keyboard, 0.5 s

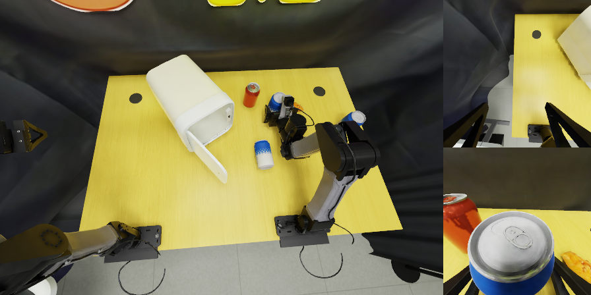R 264 666 451, -11 22 97, 99 -1 11, 90. L -481 406 180, -6 87 48, 100 2 9, 92. Camera 717, 3 94 35, 100 -3 0

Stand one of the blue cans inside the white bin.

R> d3 r1
